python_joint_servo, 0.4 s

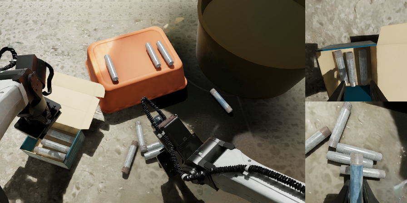R joints 42 75 38 -28 8 7, 224 -57 64, 40 17 -90, 54 -84 8, 20. L joints 7 91 64 -57 -10 -58, 289 295 97, 7 18 -98, 91 -41 -1, 39. Camera 0 4 720, 51 -2 -86, -1 -100 1
right.servo_j([0.737, 1.308, 0.658, -0.495, 0.138, 0.114])
right.gripper.move(0.020)
left.servo_j([0.121, 1.590, 1.120, -1.002, -0.173, -1.019])
left.gripper.move(0.039)

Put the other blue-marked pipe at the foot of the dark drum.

right.servo_j([0.454, 1.201, 0.645, -0.549, -0.013, -0.282])
right.gripper.move(0.000)
left.servo_j([-0.030, 1.543, 1.215, -1.155, -0.144, -0.975])
